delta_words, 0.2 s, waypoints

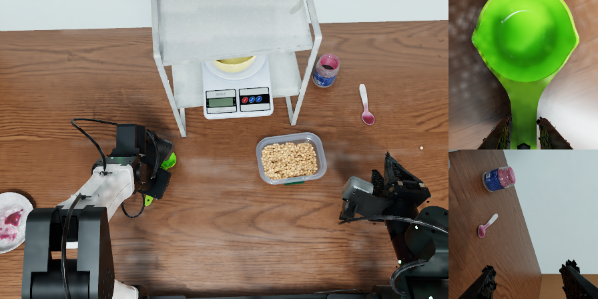R 279 700 228, -5 30 95, 23 -92 30, 41. L -192 894 266, 10 97 23, 92 0 -40, 18. Camera 911, -3 93 36, 100 3 0

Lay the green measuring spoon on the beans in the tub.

R right 0 tipaway 0 open 1 L up 17 away 1 tipaway 0 close 18
